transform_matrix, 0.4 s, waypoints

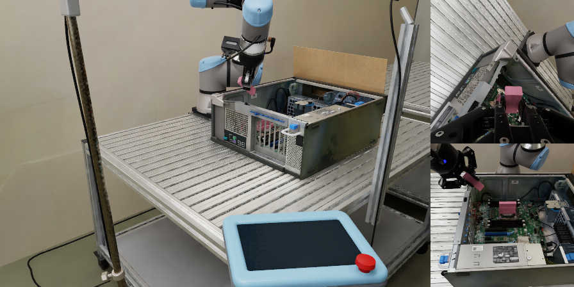R 374 -170 231, -46 39 -80, -43 68 59, 23. Camera 1218 -1045 525, -70 61 -39, 66 75 0
matrix: -0.774 -0.434 -0.461 0.374 -0.616 0.684 0.391 -0.170 0.146 0.587 -0.796 0.231; gripper: 0.023

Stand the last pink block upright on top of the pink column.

matrix: -0.755 -0.120 -0.644 0.392 -0.330 0.919 0.216 -0.100 0.566 0.375 -0.734 0.195; gripper: 0.000
